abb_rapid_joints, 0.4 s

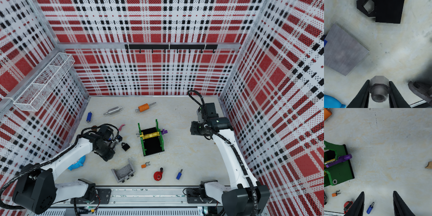R joints 7 70 72 -65 -5 11, 277 -257 215, 44 14 -89, -2 -99 -17, 43. L joints -18 72 44 -55 -1 21, 200 239 56, 10 -3 -100, -64 -77 -4, 27. Camera -124 -71 879, 65 0 -76, 0 -100 0
T_ROB_R: MoveAbsJ [6.6,69.6,71.5,-64.8,-5.2,11.3], vmax, fine, tool0;
T_ROB_R: g_MoveTo 42.9;
T_ROB_L: MoveAbsJ [-18.1,72.4,43.7,-55.0,-0.6,21.3], vmax, fine, tool0;
T_ROB_L: g_MoveTo 27.2;

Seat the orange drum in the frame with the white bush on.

T_ROB_R: MoveAbsJ [13.4,80.2,82.4,-70.9,-20.6,27.9], vmax, fine, tool0;
T_ROB_R: g_MoveTo 43.6;
T_ROB_L: MoveAbsJ [-20.3,63.0,45.3,-52.1,2.8,34.4], vmax, fine, tool0;
T_ROB_L: g_MoveTo 0.0;
